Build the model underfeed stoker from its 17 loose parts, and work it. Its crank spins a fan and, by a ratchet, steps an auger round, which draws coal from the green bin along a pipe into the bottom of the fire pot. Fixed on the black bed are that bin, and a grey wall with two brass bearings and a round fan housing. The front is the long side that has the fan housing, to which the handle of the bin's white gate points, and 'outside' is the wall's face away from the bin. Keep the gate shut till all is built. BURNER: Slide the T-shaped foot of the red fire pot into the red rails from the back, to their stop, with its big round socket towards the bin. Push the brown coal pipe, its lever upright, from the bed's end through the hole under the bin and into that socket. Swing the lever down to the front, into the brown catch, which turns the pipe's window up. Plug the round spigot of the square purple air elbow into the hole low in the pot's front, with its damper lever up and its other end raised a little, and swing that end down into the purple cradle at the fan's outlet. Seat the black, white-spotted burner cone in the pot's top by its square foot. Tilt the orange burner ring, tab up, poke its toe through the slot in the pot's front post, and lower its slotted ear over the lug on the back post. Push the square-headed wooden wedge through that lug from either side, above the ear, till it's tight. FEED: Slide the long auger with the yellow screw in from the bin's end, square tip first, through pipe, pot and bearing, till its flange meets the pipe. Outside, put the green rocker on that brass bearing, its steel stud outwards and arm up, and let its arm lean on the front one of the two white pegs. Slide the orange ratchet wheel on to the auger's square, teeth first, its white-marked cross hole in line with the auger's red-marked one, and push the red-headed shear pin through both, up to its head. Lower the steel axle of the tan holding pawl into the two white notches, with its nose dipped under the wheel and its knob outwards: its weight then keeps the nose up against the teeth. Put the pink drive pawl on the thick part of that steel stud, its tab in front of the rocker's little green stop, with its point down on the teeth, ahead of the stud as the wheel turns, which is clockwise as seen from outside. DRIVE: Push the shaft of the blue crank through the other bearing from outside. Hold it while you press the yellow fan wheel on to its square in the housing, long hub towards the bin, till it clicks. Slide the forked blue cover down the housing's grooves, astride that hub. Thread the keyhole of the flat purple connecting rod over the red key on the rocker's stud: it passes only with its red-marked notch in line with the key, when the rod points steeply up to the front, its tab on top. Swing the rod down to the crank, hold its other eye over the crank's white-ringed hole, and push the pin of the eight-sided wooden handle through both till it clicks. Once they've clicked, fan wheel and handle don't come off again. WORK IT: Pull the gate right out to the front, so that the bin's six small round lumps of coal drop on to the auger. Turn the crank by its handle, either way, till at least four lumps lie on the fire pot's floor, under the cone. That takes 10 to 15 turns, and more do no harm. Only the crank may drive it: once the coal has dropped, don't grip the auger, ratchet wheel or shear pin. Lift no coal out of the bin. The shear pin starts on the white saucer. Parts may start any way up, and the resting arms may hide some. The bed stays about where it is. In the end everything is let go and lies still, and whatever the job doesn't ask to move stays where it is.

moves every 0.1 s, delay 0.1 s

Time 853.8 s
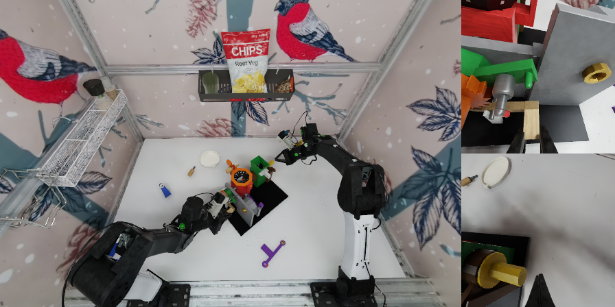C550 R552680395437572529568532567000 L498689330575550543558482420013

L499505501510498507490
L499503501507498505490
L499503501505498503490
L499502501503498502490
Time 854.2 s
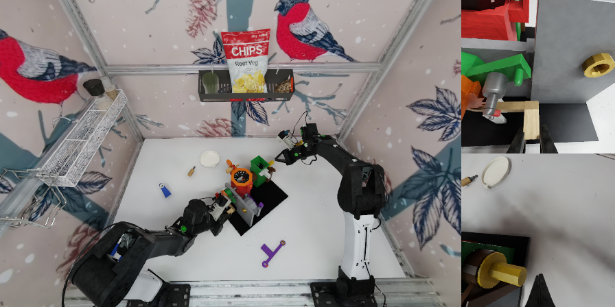C550 R552680395437572529568532567000 L498690330572551547559492419013

L499502501503498501490
L500502500502498501490
L500502500502498501490
L499502500502498501490
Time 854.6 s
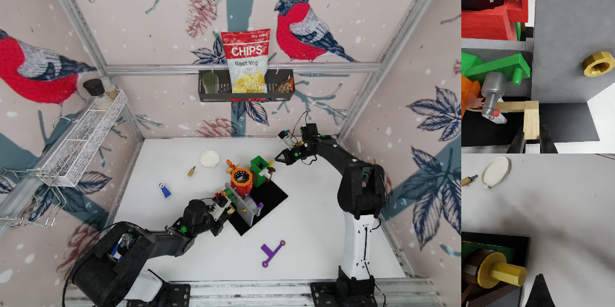C550 R552680395437572529568532567000 L498690330572551548559492419013

L499501500502498501490
L500501500501499501490
L500500500500500500490
L500500501500500500530
L500500500500500500530
L502500499500500500523
hold
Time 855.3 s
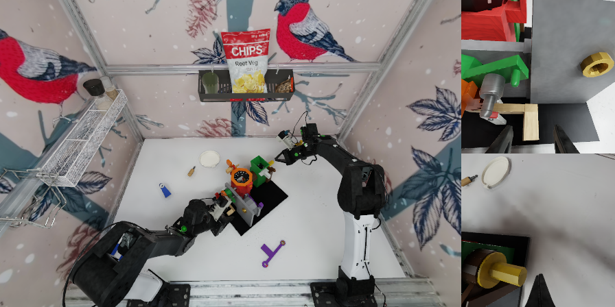C550 R552680395437572529568532567000 L498690330572550547558493419042

hold
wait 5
L495498498
L491495494
L484490488
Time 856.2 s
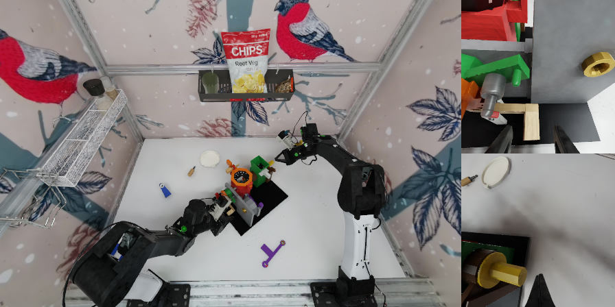C550 R552680395437572529568532567000 L498690330572551547558493419042

L478487482
L471490481498499502500
L468496480496499504500
L464500488493495508500
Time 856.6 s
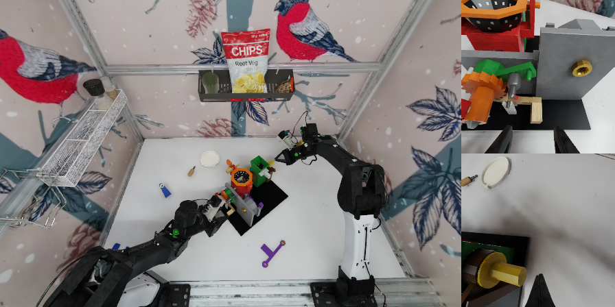C550 R552680395437572529568532567000 L491682328571547552561496421042

L460503496491492511500
L467506500490492510500
L465507504489491511500
L461509505488489513500
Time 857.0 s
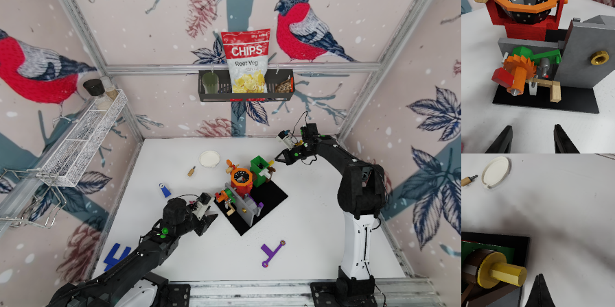C550 R552680395437572529568532567000 L482681329563555555568496427042

L464509504489490512500
L462507504489489512500
L459509504487489513500
L462508503488490511500
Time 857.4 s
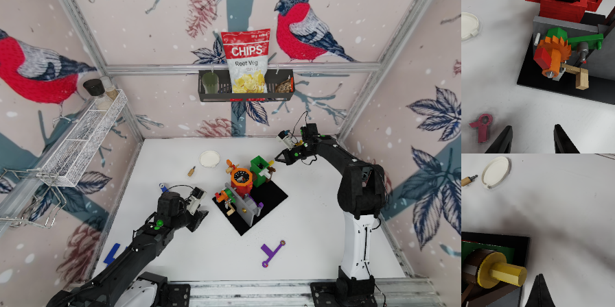C550 R552680395437572529568532567000 L471682332550566556577496436042

L462510503486490511505
L464512501486491510505
L464511502486491510500
L474508499490495508500
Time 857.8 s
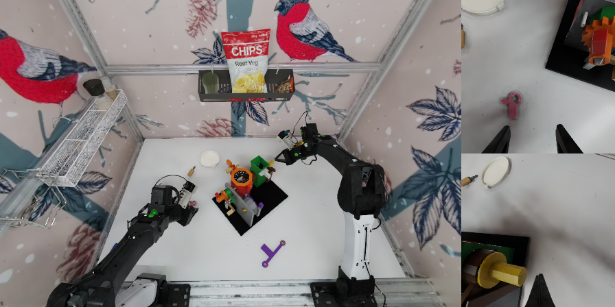C550 R552680395437572529568532567000 L459684335536577552584497446046

L480509499491496506500
L484511500492497505500
L484511502493497505500
L486509502494497504500
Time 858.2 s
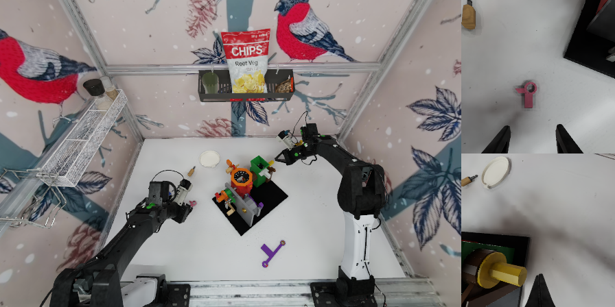C550 R552680395437572529568532567000 L454687336529583547587497451046

L489504502497498503500
L494504500497499501500
L498505498
L500507498498500499500
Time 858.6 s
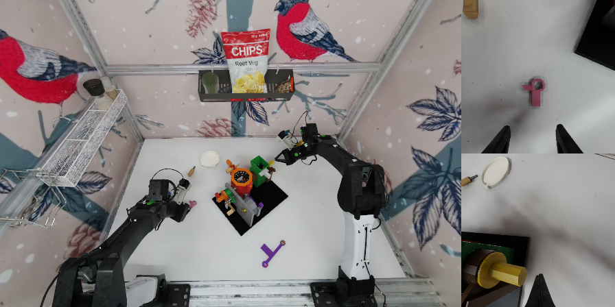C550 R552680395437572529568532567000 L452689337526586544588497453046

L501508498498501499500
L502507498
L502506497
L502504497
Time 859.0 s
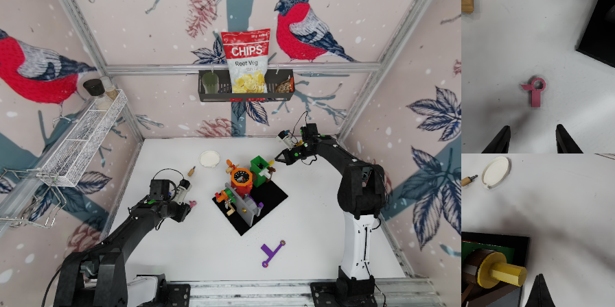C550 R552680395437572529568532567000 L452690337526586543588496453046

L501503496
L501504495
L501504495
L501504495
L501504495
L502504495
L502504495
L502504495
L501504495
L501504495
L501504495
L503509494497501498500
L505514493496501497500
L507520497496501497500
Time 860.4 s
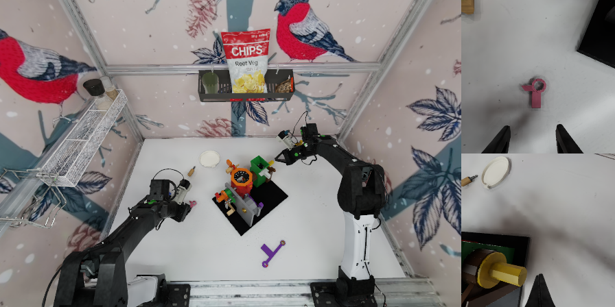C550 R552680395437572529568532567000 L452691337527586543588496453046

L508521500497501497500
L507517502499500497500
L508512503500500497500
L507510504501500497500
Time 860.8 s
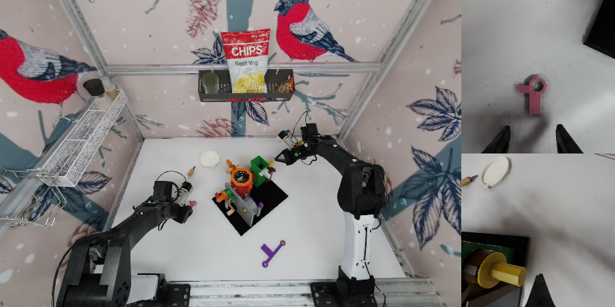C550 R552680395437572529568532567000 L452697338527588540588494453046

L507510503
L505508501
L505506499
L504505499
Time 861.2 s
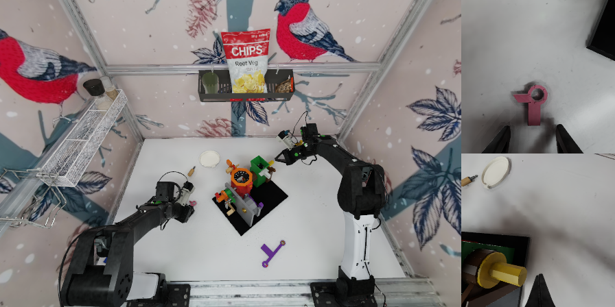C550 R552680395437572529568532567000 L453699339528587541588494452046

L504505497
L504506496
L502503498499500499500
L501501501500501500500
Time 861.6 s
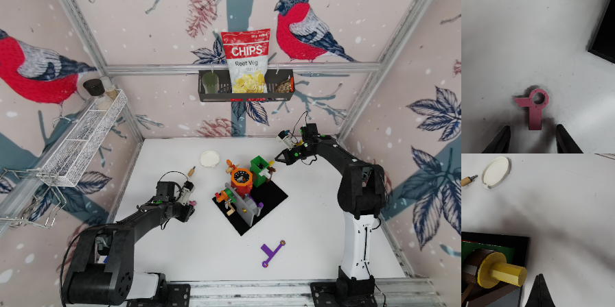C550 R552680395437572529568532567000 L454699340528586542588495452046

hold
hold
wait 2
L500499500500500500460
L500499501500500500460
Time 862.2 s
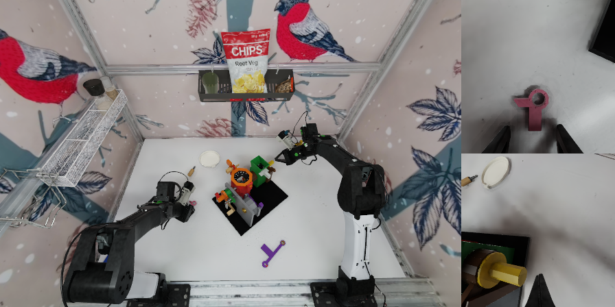C550 R552680395437572529568532567000 L454699340528587542588495452036

L500499501501500500474
L501499501500500500489
L500499501500500500489
L500499500500500500489
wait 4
L501489502502500500490
L500480505
L500472503503497499490
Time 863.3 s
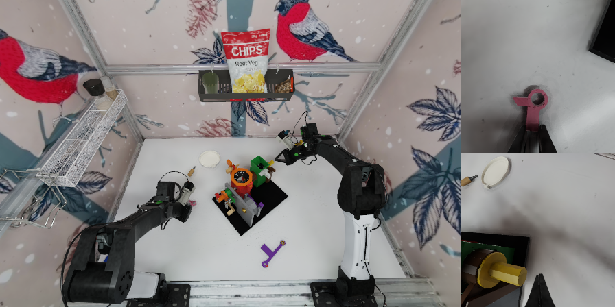C550 R552680395437572529568532567000 L454699340528587542588495452012

L500467501503493498490
L499477488500487496490
L498487479497481494490
L501490479499476492490
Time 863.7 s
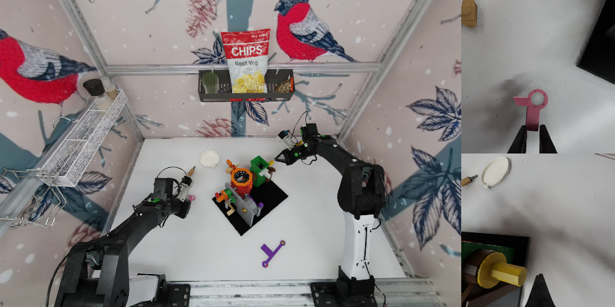C550 R552680395437572529568532567000 L455689341527583549591495459012

L505491480501474490490
L509490483502473487490
L510489487504472485490
L511490489505472483490
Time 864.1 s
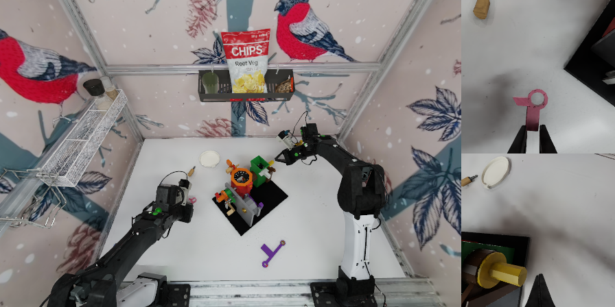C550 R552680395437572529568532567000 L459685336526580554596486474012

L512491491505473481490
L512491493505474479490
L512490494506474478490
L512490495506475477490
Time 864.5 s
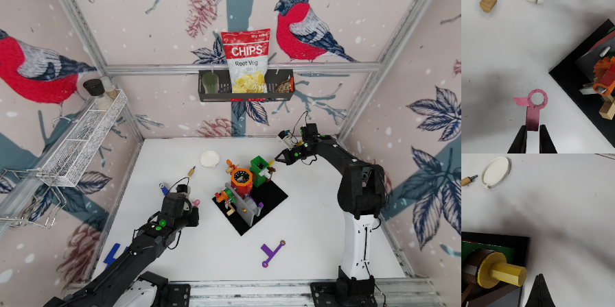C550 R552680395437572529568532567000 L466683332528573562595471493012

L512489496506476476490
L510489497506477475490
L510489497505478474490
L510489497505480473490
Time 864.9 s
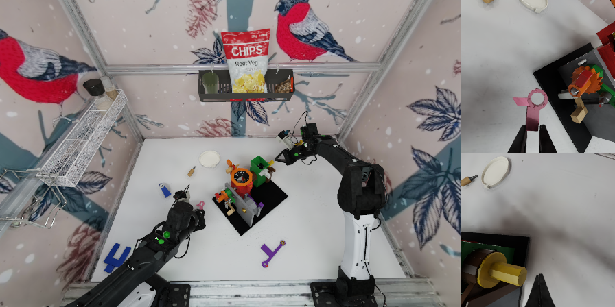C550 R552680395437572529568532567000 L473680329532563570585448508012

L510488498504481473490
L510488498504481472490
L511488499503482471490
L510489499503483471490
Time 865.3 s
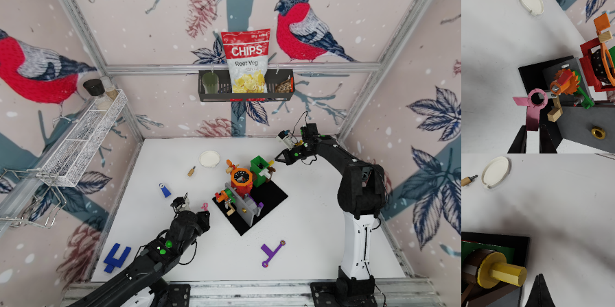C550 R552680395437572529568532567000 L479677327537555575571431516012

L510489499502483471490
L510488500501484470490
L510487500501485470490
L509489501500485470490
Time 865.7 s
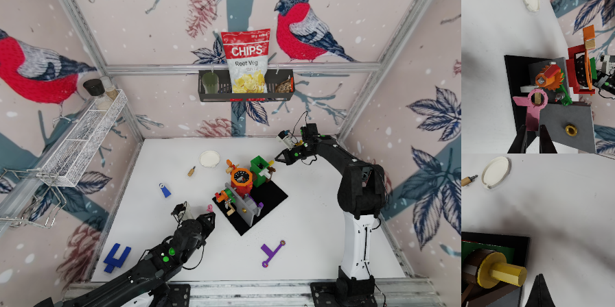C550 R552680395437572529568532567000 L484674325542545579549416523012

L509490500499486470490
L509490502499486469490
L509489504499486469490
L508490507499486469490
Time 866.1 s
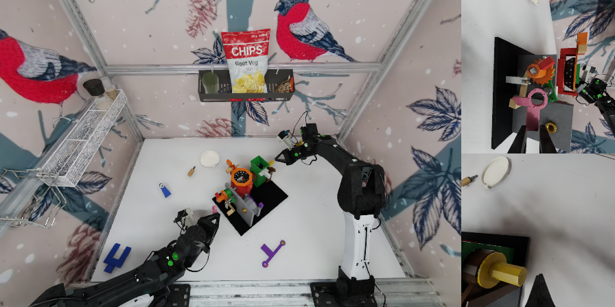C550 R552680395437572529568532567000 L490673324545536582521407530012

L508489509499486468490
L506489512499485468490
L504490513499485469490
L504488515501487473490
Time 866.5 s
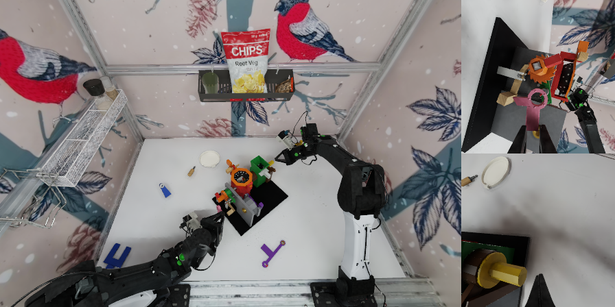C550 R552680395437572529568532567000 L493673326544530585498406534012

L504486514503489477490
L504484512504492482490
L504483511505494486490
L504484510505495489490
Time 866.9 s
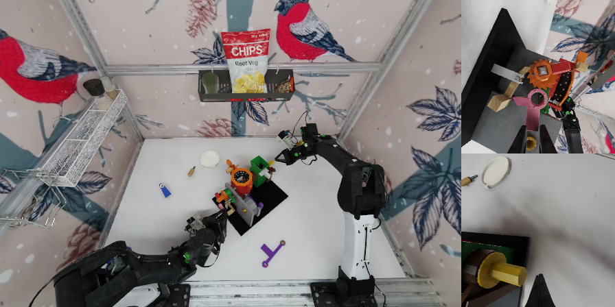C550 R552680395437572529568532567000 L495673330542524588480408534012

L503487508504496491490
L500489505503496493490
L498492502502497495490
L497496501501498497490
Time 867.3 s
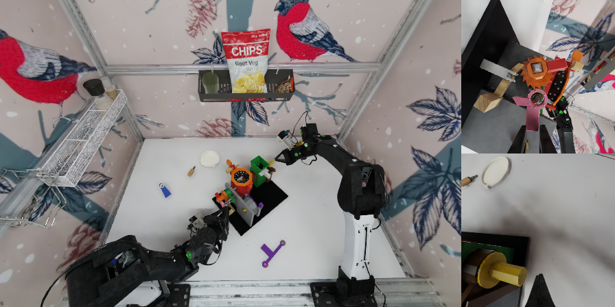C550 R552680395437573529568532567000 L496672331541521589476409533012

L497500499500499499490
L497502498
L496502498
L496502499
L496501499
L496502499
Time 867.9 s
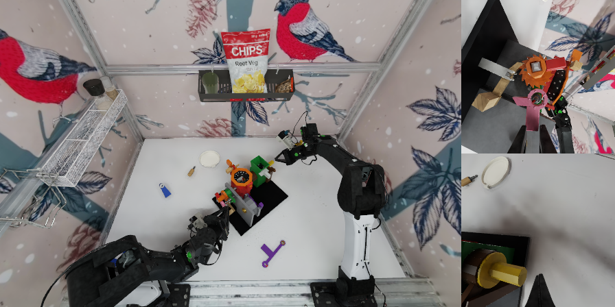C550 R552680395437573529568532567000 L496671331542520589475409532012

L496502499
L496502499
L496501499
L496501499
L496502499
L496502499
L496502499
L496502499
L496502499
L497502499
L498502499500500499490
L501502499501501498490
L504502498501502498490
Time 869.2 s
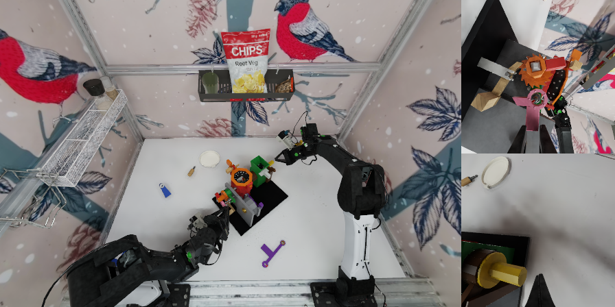C550 R552680395437573529568532567000 L496672331542519589475409532012

L505501498502503498490
L505498498502503497490
L503497498502502498490
L502497498
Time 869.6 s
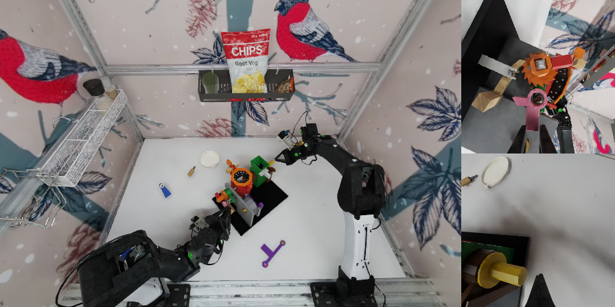C550 R552680395437573529568532567000 L498672331543518588474409532012

L500498498
L500499498
L500500498
L499500498
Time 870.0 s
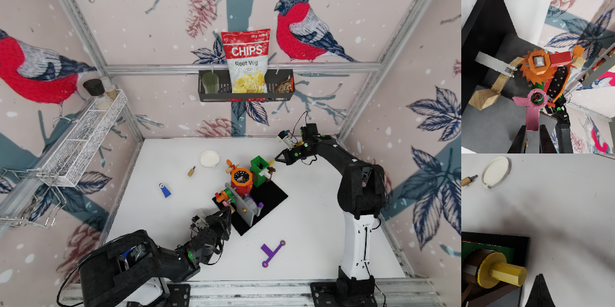C550 R552680395437573529568532567000 L498672331544517588473409531012

L499500498
L499501498
L499501498
L499501498
L499501498
L499501498
L499501498
L499501498
L499501498
L499501498
L498501498
L498501499
L498501499
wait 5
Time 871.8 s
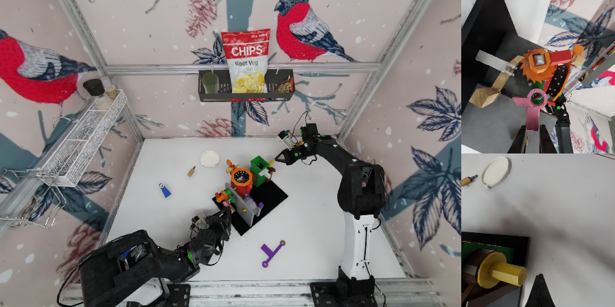C550 R552680395437573529568532567000 L498672331544517588474409531012

hold
hold
hold
L500500501
L501500501
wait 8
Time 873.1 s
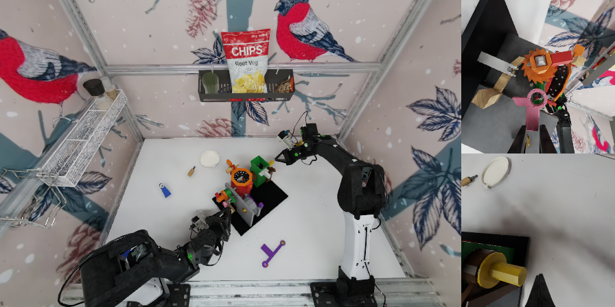C550 R552680395437573529568532567000 L498672330544517588474409531012

hold
hold
L502499501
L502499501
hold
L501498500
L501498500
L501498500
L501498500
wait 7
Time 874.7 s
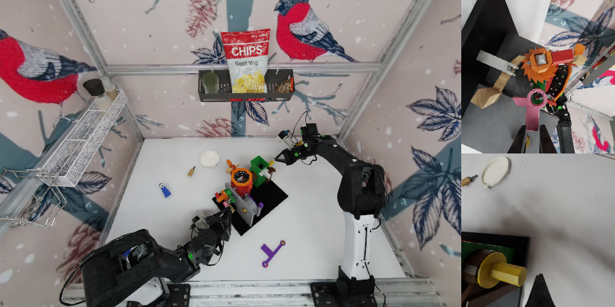C550 R552680395437573529568532567000 L499672330545517588474409531012

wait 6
L500499501501499500490
hold
L501499502
L500500502
L500501502
L499502501
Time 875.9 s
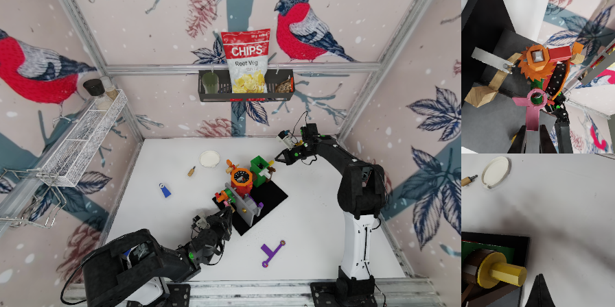C550 R552680395437573529568532567000 L499671331545516588473409530012

L499503501
L499503501
L499503501
L498502501
L498501501
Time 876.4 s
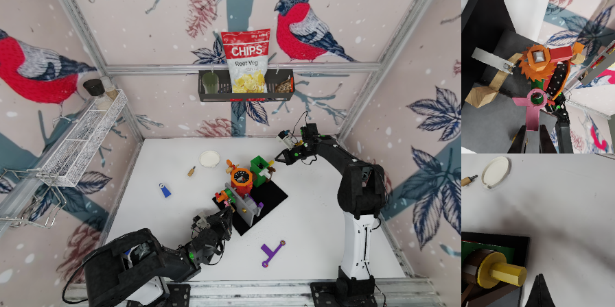C550 R552680395437573529568532567000 L499671331544516588474408530012

L499502501
L499502500
L499502500
L498502500
L499502501
L498502501
L498502501
L498502501
L499502500
L499502500
L498502501
L499502501
L499502501
L499502500
L499502500
L499502501
L499502501
L499502501
L499502501
L499501501
L499501500
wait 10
L499501500
L500501501501499500490
hold
hold
hold
L500498500
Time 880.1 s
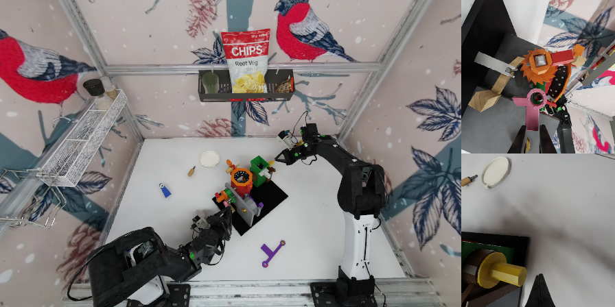C550 R552680395437573529568532567000 L499672331543516589474408529012

hold
hold
hold
hold
